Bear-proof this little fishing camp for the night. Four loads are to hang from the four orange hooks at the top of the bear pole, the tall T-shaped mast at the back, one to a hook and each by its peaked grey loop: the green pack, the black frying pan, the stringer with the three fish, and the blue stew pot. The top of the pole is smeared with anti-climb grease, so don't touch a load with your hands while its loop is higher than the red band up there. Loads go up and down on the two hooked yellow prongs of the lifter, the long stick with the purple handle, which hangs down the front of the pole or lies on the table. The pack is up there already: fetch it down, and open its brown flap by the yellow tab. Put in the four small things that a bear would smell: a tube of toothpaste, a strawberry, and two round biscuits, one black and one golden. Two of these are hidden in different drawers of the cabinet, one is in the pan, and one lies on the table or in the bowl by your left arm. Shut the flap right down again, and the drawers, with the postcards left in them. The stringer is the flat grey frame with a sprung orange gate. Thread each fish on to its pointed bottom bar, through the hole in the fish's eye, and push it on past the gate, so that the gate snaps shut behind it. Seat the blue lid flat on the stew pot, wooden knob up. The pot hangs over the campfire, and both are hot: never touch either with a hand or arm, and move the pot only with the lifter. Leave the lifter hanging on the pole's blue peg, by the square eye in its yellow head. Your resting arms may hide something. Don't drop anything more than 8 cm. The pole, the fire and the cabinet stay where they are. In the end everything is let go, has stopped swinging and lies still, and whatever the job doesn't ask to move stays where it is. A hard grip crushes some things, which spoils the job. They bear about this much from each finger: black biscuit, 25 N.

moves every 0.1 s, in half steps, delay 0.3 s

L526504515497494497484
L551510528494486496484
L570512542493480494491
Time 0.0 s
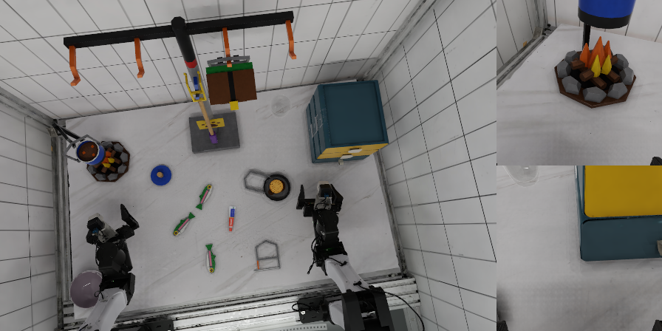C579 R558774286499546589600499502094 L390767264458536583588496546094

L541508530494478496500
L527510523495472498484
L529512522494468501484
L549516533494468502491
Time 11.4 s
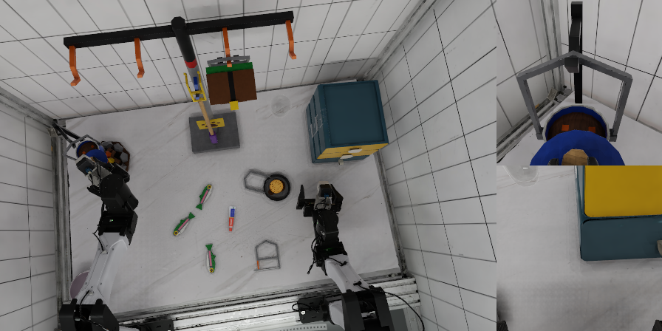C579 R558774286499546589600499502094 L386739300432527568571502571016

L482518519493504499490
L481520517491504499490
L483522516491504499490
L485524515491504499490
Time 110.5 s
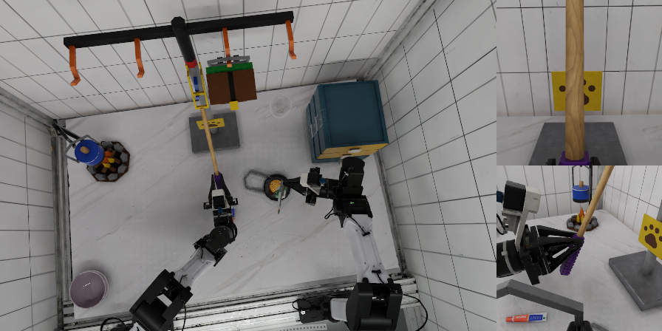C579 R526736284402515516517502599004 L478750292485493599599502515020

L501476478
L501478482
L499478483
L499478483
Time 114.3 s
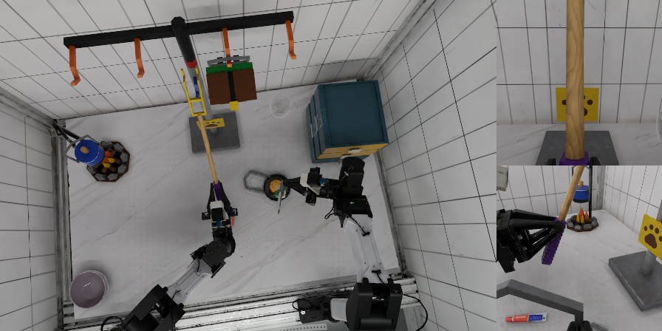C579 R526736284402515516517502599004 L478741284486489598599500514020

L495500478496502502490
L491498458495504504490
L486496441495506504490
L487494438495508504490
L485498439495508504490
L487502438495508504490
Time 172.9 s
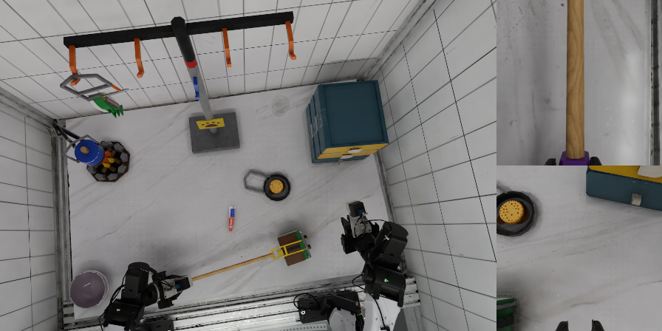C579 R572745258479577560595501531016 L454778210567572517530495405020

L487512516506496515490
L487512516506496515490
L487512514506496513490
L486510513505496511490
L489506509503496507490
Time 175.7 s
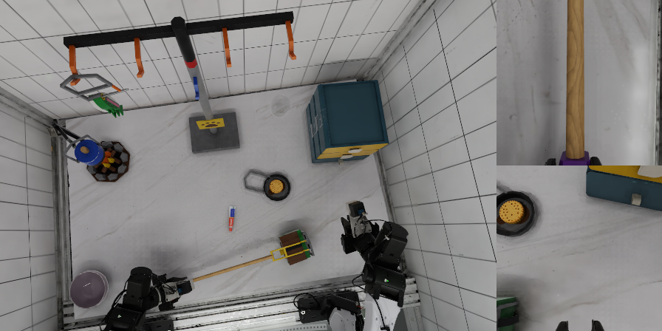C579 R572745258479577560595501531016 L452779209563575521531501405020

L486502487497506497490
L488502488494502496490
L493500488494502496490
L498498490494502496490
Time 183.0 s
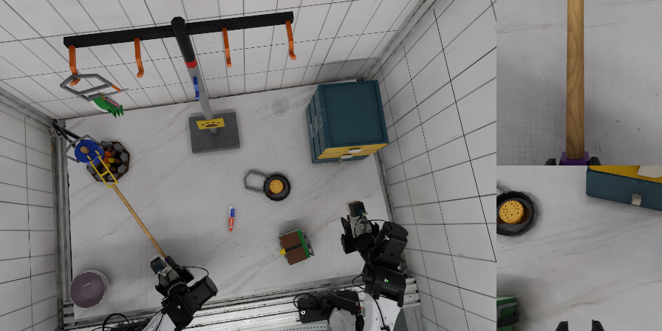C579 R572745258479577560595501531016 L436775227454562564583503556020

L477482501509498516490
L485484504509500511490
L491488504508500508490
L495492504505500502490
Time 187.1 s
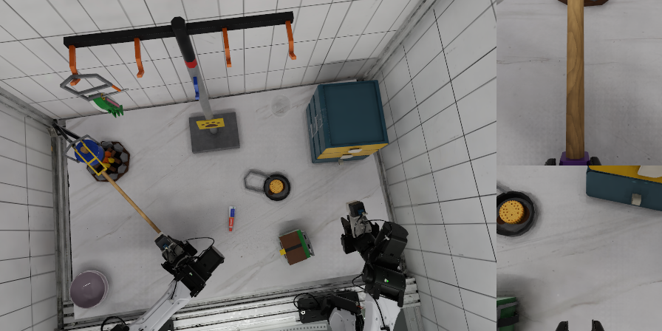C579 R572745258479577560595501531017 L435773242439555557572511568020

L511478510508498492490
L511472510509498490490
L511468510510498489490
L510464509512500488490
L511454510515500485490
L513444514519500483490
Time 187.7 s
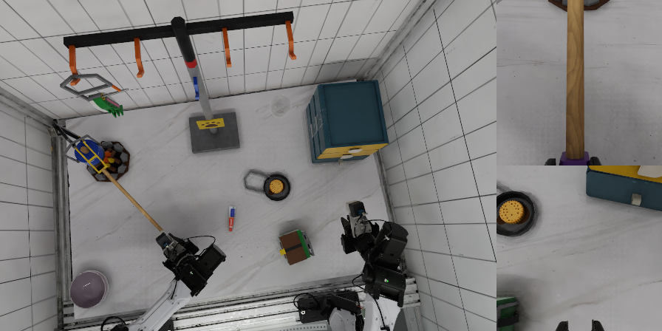C579 R572745258479577560595501531017 L437771244440555558573507568020

L506438515519500488490
L498434512517500495490
L493442509515500500490
L491450508515498504490
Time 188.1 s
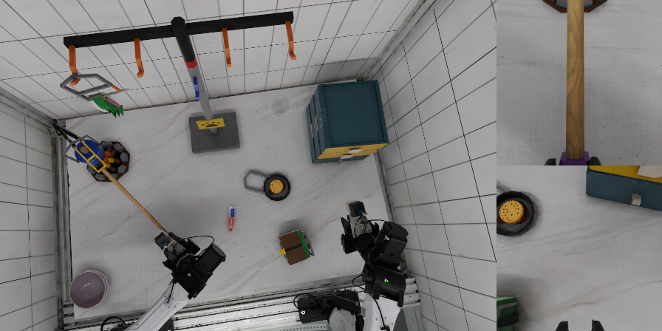C579 R572745258479577560595501531017 L439768245444557560573501568020

L490456511516498506490
L490456513516498506490
L490458513518498505490
L490458513518498505490
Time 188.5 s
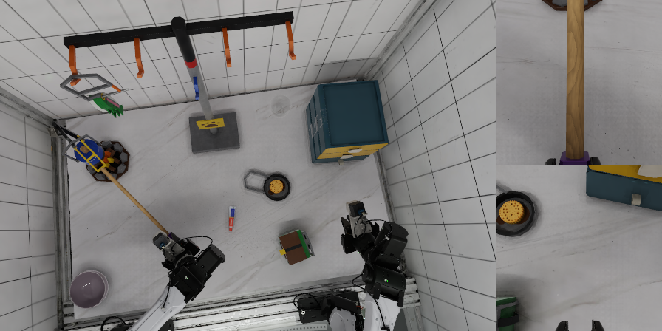C579 R572745258479577560595501531017 L440766245446559560574499568020

L490458513518498505490
L490462513516496506490
L490468511514496507490
L489476509512496508490
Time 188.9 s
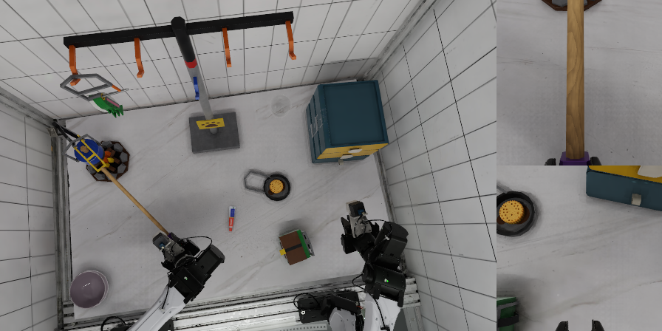C579 R572745258479577560595501531017 L440765245447559560574498567020

L487482506510496509490
L487484506510496509490
L489488505508498508490
L493490503507498506490
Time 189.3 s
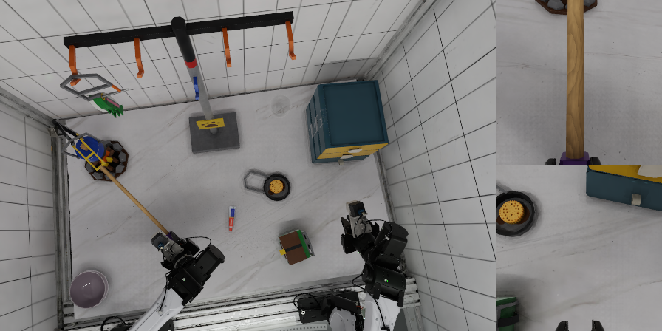C579 R572745258479577560595501531017 L440762246447558562574496567020

L496494502
L496498502
hold
hold
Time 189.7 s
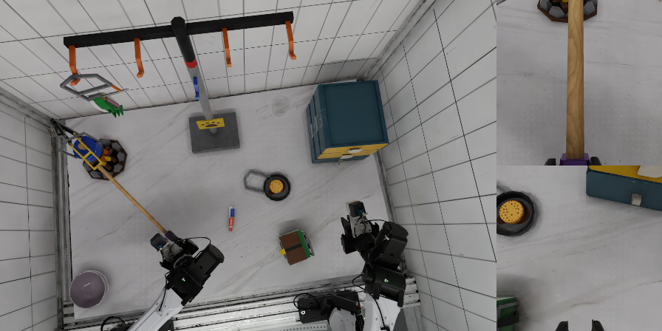C579 R572745258479577560595501531017 L439761247445555563573495568020

hold
L498504496
L498504496
L500506496
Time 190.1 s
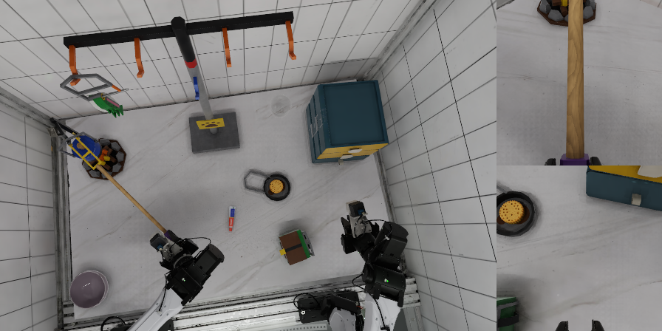C579 R572745258479577560595501531017 L439760247445554564573494568020

L500508496
L502508495
L503506497
L504506498
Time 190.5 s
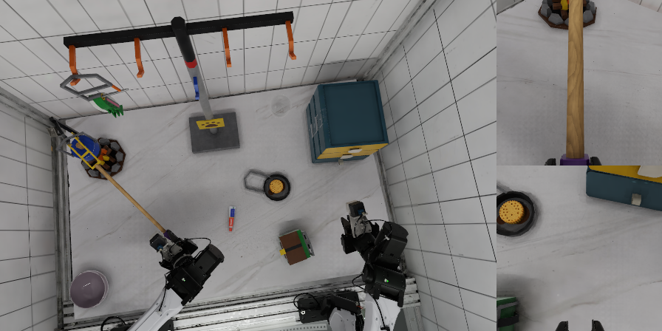C579 R572745258479577560595501531017 L438759247444552564573495568020

L504506498
L502510495496502500490
L501516491494502501490
L500518489492502501490
L502520488490502502490
L501524487490502502490
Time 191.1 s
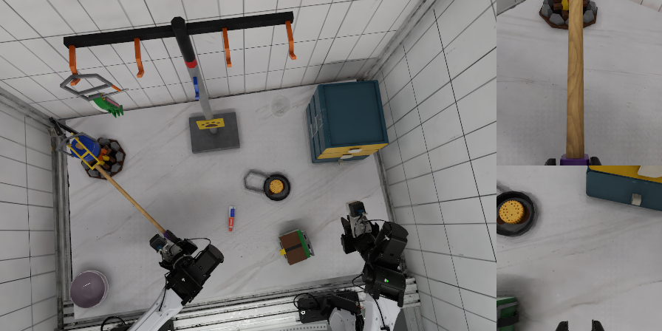C579 R572745258479577560595501531017 L438760247443552564573495568020

L500526485490504502490
L501526487490504502490
L506524489490502498490
L510522493491502495490
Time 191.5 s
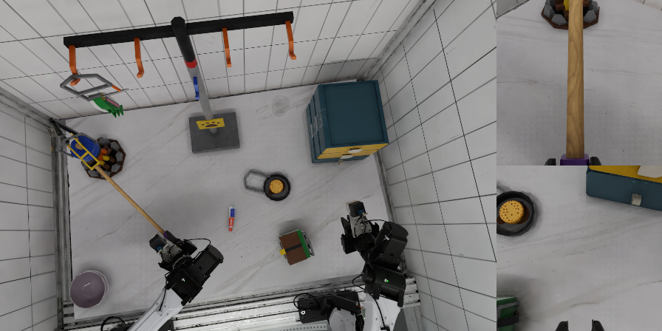C579 R572745258479577560595501531017 L437760246442551564573497568020

L512522493491502493490
L512522493491502493490
L510522493491502493490
L510522493491502493490
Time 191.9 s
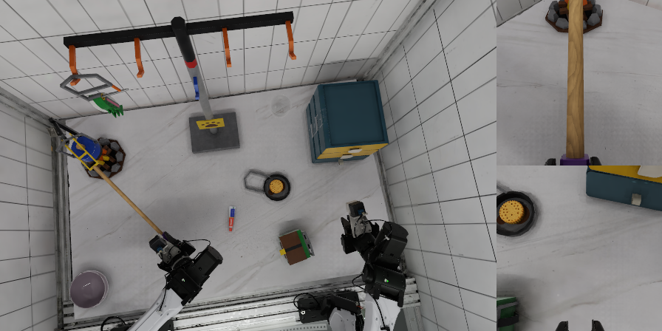C579 R572745258479577560595501531017 L436761246441549564573500568020

L510520493491502493490
L508520494491502495490
L508516494492502497490
L507512497494502496490
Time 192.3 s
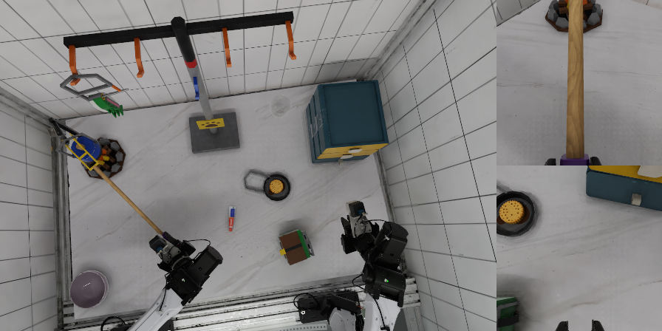C579 R572745258479577560595501531017 L436761246441550563573499568020

L504508498
hold
hold
hold
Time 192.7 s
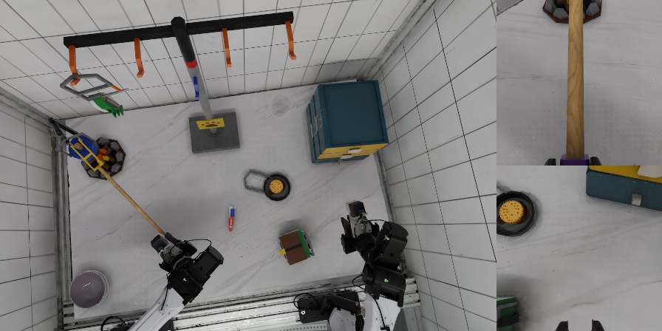C579 R572745258479577560595501531017 L437763245443553562574500568020

hold
hold
hold
L496496500
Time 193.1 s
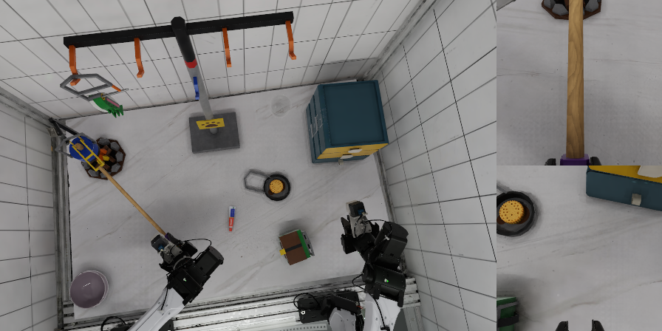C579 R572745258479577560595501531017 L437763245443554562574500568020

L496494500503498501490
L494494501
L492492501
L493490503504496498490
L491488504504496498490
L491486504506496498490
L491482504507496495490
L493482503507496495490
L493484503507496497490
L494488502506496498490
L494488502
L494488502
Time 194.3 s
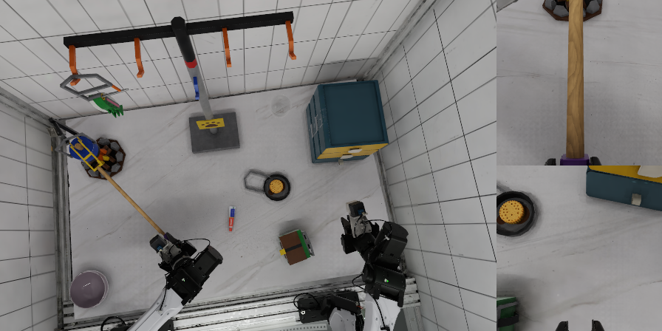C579 R572745258479577560595501531017 L437763245443554562573499568020

L495488504
L495488504
L497490503
L499490503
L499492503
L502494504
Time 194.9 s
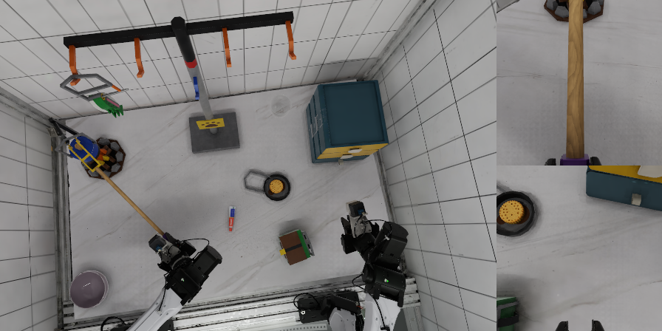C579 R572745258479577560595501531017 L436762245443554562573498569020

L501494502
L499496503
hold
hold
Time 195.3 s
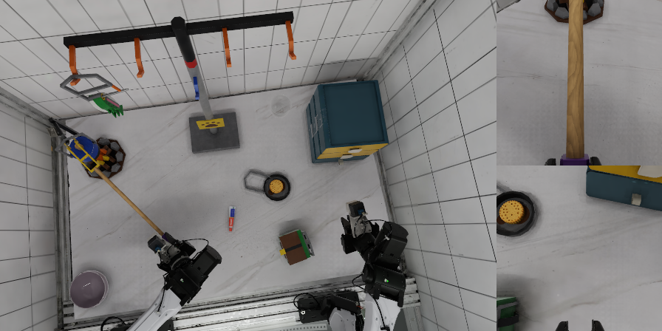C579 R572745258479577560595501531017 L437762245443554562572497569020

hold
hold
hold
hold
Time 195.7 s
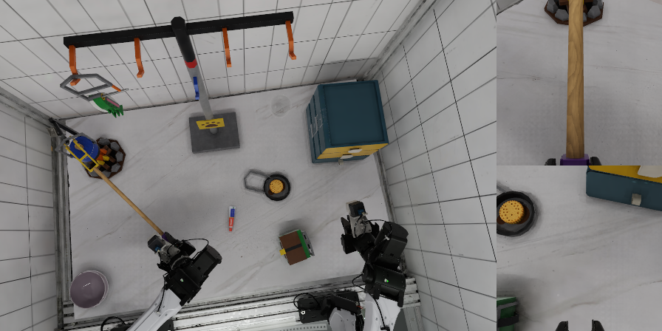C579 R572745258479577560595501531017 L436761246443553562572496569020

L500498500
L501492502501500497490
L503488503
L504484505505500496490
L507484506505502496490
L504484505505502496490
L505484507505500496490
L505484507505500496490
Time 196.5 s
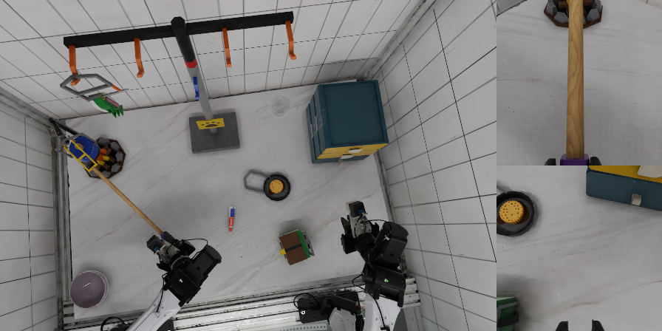C579 R572745258479577560595501531017 L436760246443553563572495569020

L506484508505500496490
L505482507505500496490
L504486505505500496490
L504488505
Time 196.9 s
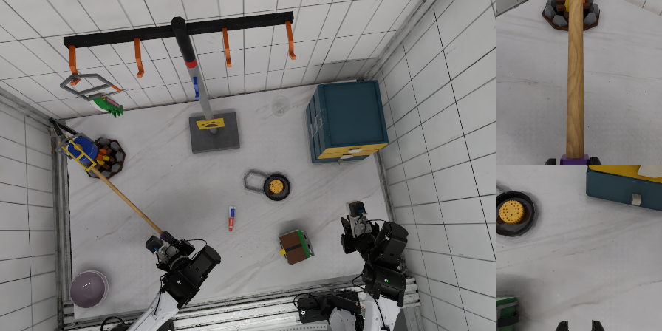C579 R572745258479577560595501531017 L437758246444553564572492569020

L504492505
L504492505
L504492505
L504492505
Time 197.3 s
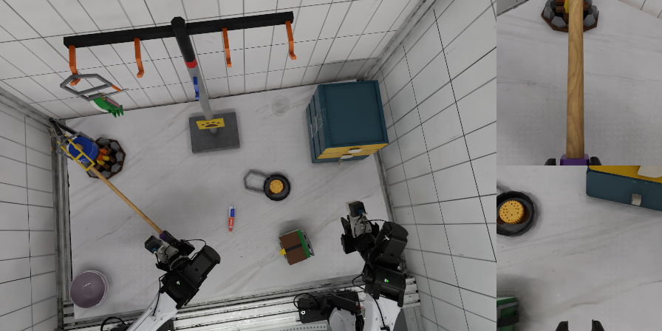C579 R572745258479577560595501531017 L437757247444553564572491569020

L504492505
L503492503
L503496503
hold
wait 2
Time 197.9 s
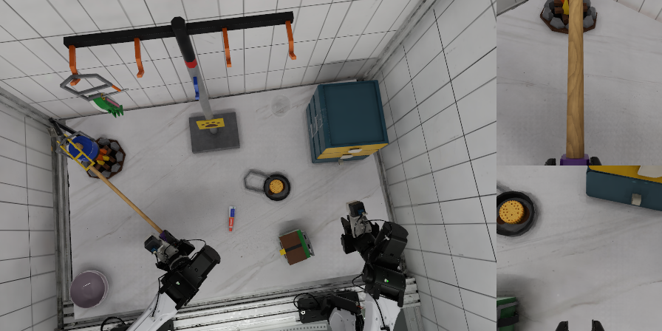C579 R572745258479577560595501531017 L437756247445552565571490569020

L503492503503500497490
L504484505505500496490
L508474508508502492490
L508466508509502492490
L510460509511502491490
L512458512512500488490
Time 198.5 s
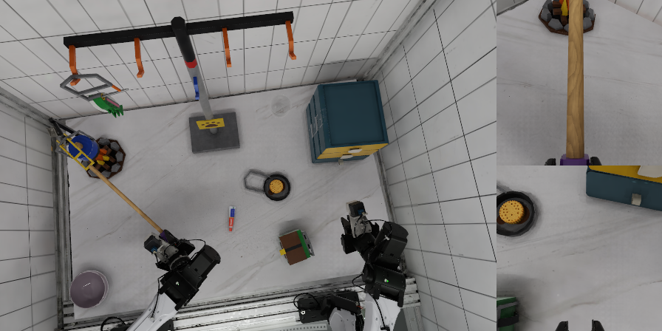C579 R572745258479577560595501531017 L438755248446552566571488569020

L510472509508500492490
L506486504
hold
L499502498
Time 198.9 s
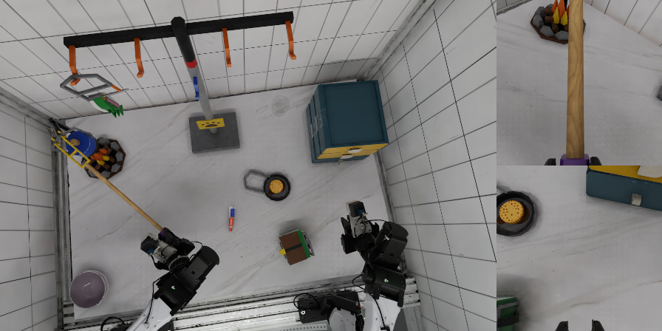C579 R572745258479577560595501531017 L439748249449551569570479568020

L499504498
L499502498
L499502498
L499502498
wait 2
L499502492500502500490
L500502485
L500504474500506500490
L498508464500510500490
L497512453500514500490
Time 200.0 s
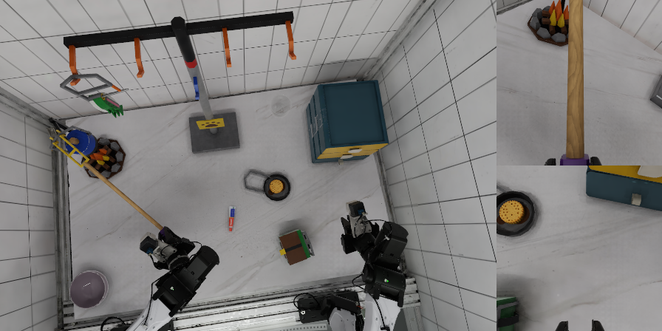C579 R572745258479577560595501531017 L439747250449551570570477568020

L500510450502516499490
L511510454503518501490
L519514457501518502490
L527518462502516504490
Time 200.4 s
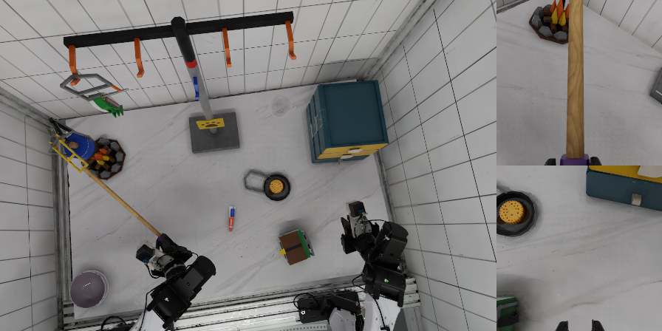C579 R572745258479577560595501531017 L438746244453550572572475564020

L529520466502514506490
L530520468504514509490
L529518470507514510490
L527514471510516513490
